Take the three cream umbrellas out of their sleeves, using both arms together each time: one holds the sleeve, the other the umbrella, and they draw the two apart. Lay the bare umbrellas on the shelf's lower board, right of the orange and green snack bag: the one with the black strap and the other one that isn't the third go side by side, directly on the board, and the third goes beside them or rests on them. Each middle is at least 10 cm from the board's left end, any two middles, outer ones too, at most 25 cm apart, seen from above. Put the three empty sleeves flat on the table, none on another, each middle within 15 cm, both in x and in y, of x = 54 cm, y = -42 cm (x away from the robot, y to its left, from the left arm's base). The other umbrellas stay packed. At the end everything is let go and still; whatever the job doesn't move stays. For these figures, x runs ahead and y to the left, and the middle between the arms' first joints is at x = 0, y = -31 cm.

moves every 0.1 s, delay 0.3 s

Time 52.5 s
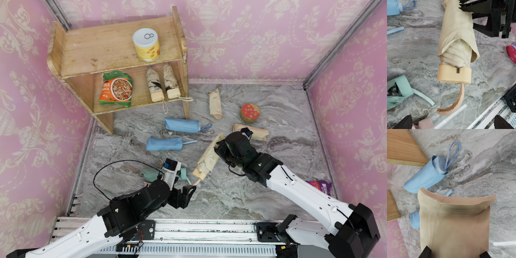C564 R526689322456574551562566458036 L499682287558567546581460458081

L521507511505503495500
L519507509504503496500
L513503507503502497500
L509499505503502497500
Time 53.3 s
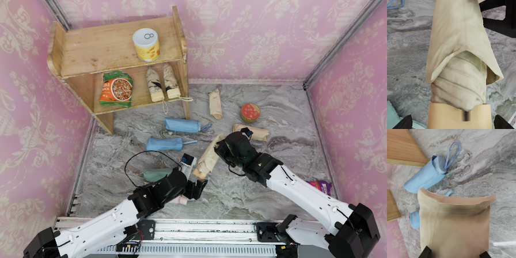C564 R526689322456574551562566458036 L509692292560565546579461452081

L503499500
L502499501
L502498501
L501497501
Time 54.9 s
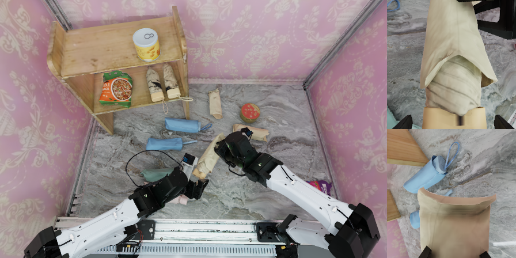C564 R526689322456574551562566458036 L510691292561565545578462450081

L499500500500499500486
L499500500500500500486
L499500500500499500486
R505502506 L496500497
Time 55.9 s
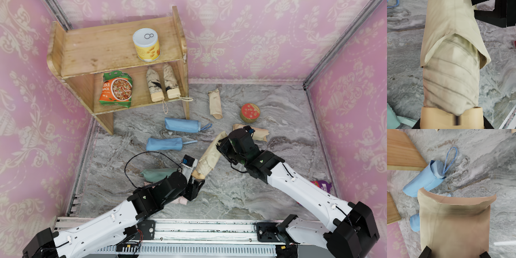C564 R531691328457575551561566455036 L508692288561566544577462449050

R530494551511504494490 L482496476499500499490
R530494551511505493490 L484497476499501499490
R530492550512506493490 L482501478498500501490
R526491543511506493490 L482506483498498503490
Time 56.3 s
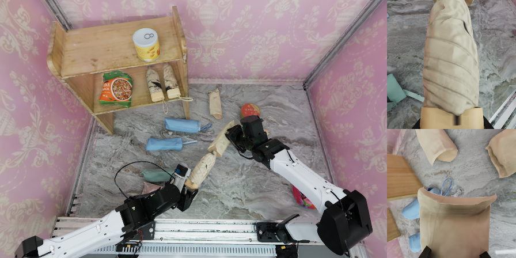C564 R541693342461574555560566454036 L502692280561567542577462449050

R523492537510505494490 L483508487498497503490
R517492527508504495490 L487507493499497503490
R513493521506503496490 L490506497500497502490
R509494524503499491490 L486495509503491504490
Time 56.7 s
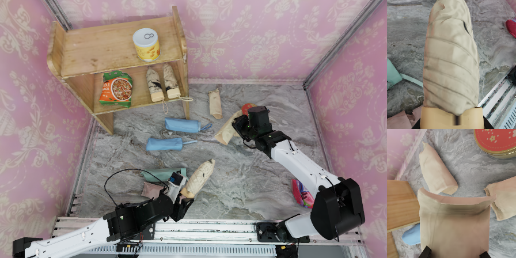C564 R549692354468571563560567456036 L498691272562568539576461448050

R506495531501495487490 L480484519506485506490
R505499545498489478490 L467464536510474512490
R506505551495485470490 L458446549514466515490
R508510554495481464490 L449441557514460520490
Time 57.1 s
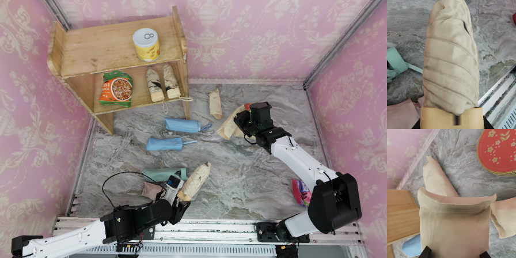C564 R550690361470569566563566459036 L494692272556572541580465451050

R510515550494479460490 L439446560513456525490
R513518546495478458490 L432450557509456529490
R514518546496478457490 L430450553507457531490
R516517535497481462490 L436457542504463528490
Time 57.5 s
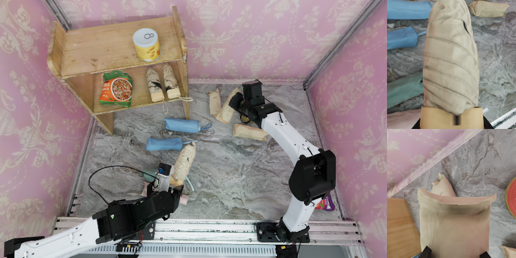C564 R547689382479575562584547472036 L485673288529572563596481478050

R516517525497483467490 L443464530503470525490
R517516507495489476490 L457478513502481518490
R515512500495494484490 L468489503502489514490
R515511494495498490490 L477495498502494510490
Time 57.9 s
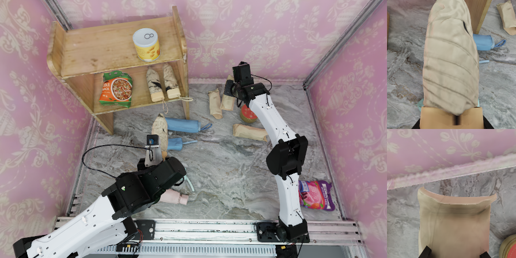C564 R547692398492578562598517491036 L472659305486573567599505515050

R512508496496500493490 L481495499503495508490
R511507498497500495490 L484494500503495506490
R511507498497501495490 L485493501504495506490
R509506500498501497490 L487494501504496505490
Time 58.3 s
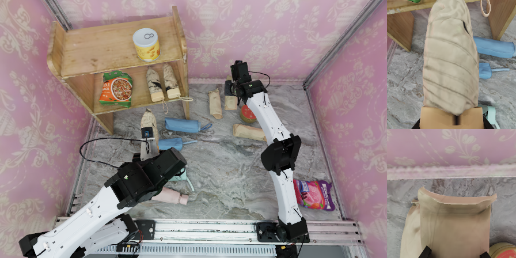C564 R548693398496580560600507497036 L468658306477572565597512520050

R506505501 L490494502503497504490
R503503501 L494496501502498502490
L497497501
L500498500
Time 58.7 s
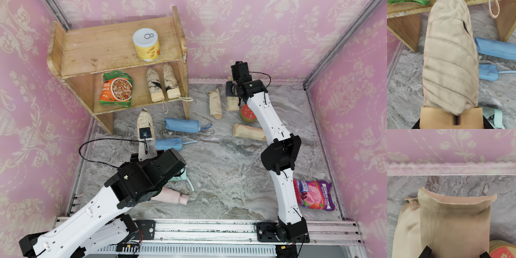C564 R551695398499582558600504496036 L465657306472570566596516524050

hold
hold
hold
hold
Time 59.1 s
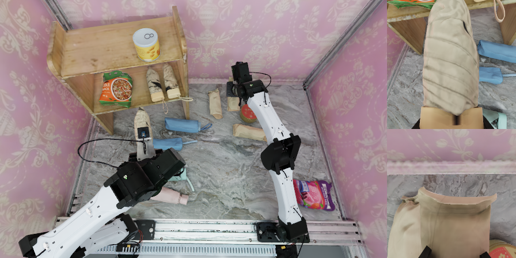C564 R551695398500582558600503496036 L464656306470569567595517525050

R498510500499500500490 L498501512500502499490
R498520500497500500490 L495503525
R497540500495499500490 L492505547501504499490
R496558499492499500490 L495510563501508499490
R496563498491499500490 L499514575501512500490
R496558499492499501490 L504516583501515499490
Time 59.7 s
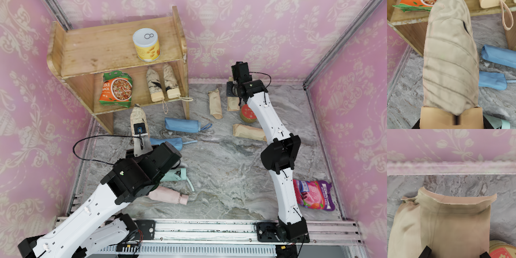C564 R551697398500582557600503496036 L459655312467567566594516530050

R497543499495499502490 L508514587502517498490
R498532499496500502490 L508510588504518497490
R499539498495500502490 L509501585506517496490
R499544496493500501490 L510494582509517495490
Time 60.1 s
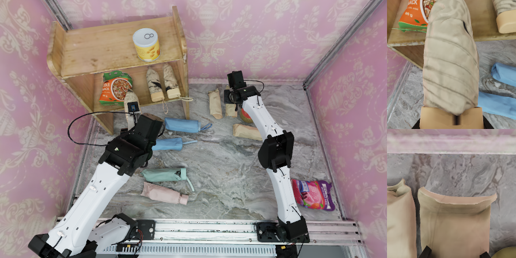C564 R551712398501586551600501496036 L452662333465569564593520529050

R499544496493500501490 L512495566510515495490
R500543495493500501490 L513500551509513495490
R500541492492500501530 L514507536507511495490
R501540491492500500530 L514509530507510495490
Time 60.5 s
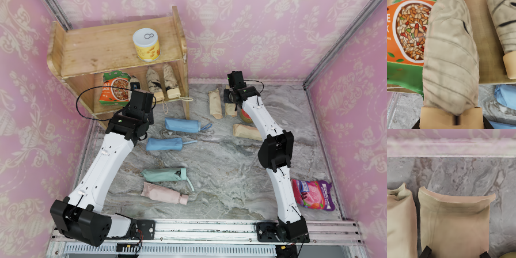C564 R550713399500585553600502496036 L449666355470569566595520523050

R501536490492500500519 L514505524507508495490
R501520493495500501500 L514503519506508495490
R500505498 L514503517506507495514
R500498500 L514503517506507495512
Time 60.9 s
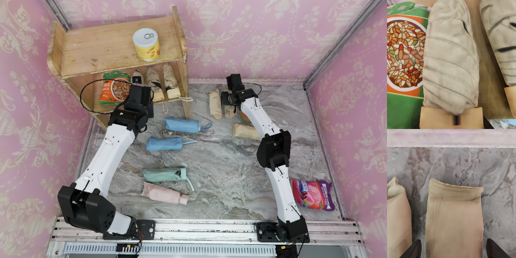C564 R550722398500588548600502497064 L449668361472568568596520519050

R500497501 L514503516506507495508
R500497500 L513509511502507495500
R500496500 L511513506499506497500
R500496499 L509512503498505497500
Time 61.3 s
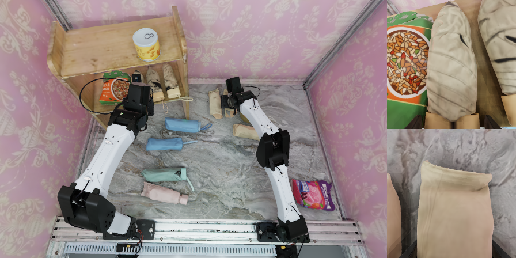C564 R550724397499589547600503497064 L450666364474564572596517520061

R501489497 L510501492497504498500
R501482494 L510488481498503499500
R501467488 L511470463
R500452484 L512454446
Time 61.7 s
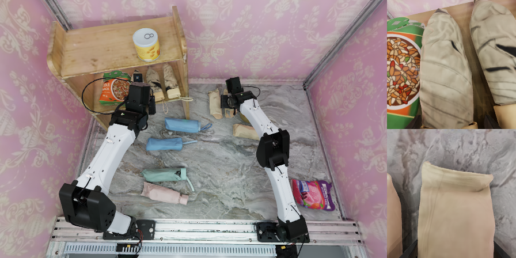C564 R550724397498588547600504497064 L452668365478564573597515517061

R499439482 L514441434
R498432483503500500500 L510435430
R499440484 L503451436500496500500
R498453485 L498471442498495501500
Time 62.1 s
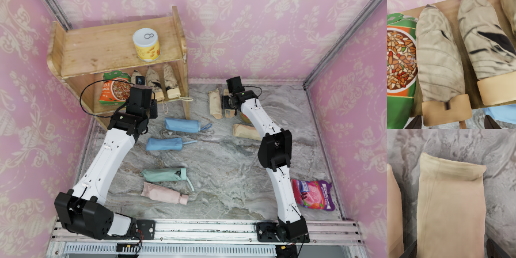C564 R551718394499590545600503496064 L457660355482566573598515511061

R497469489 L493490460496494502500
R496477493 L491497475496494502500
R495478496 L490498485497494502500
R494477499504499500500 L492496488499495502500
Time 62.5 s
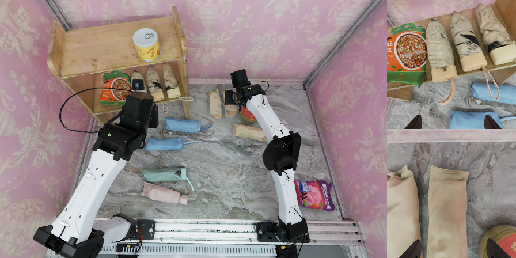C564 R552707390499589545600504495064 L461647340484564575599513510061

R493476499504499500500 L493494490500496501500
R493476500505499500500 L494493491500497501500
R494477500505499500500 L495492492
R496481501504500500500 L496492494
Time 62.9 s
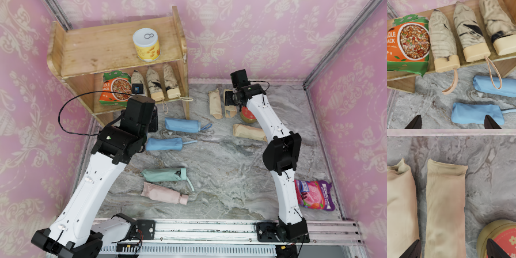C564 R552707389499590543600503495064 L460648338481566573598515512061

R499489502 L498493496
R501500502 L499496497
R502508499 L500498499
R502511498
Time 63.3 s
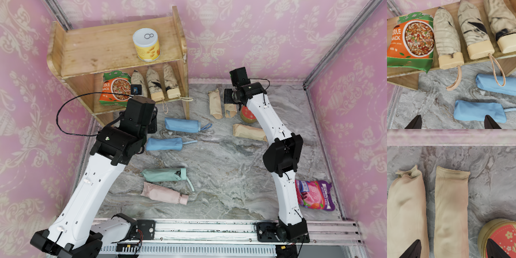C564 R550699390499588548600504496064 L458647336479566572598515514061

R501511499
R501511499
R501510499
R501510499
R501509500
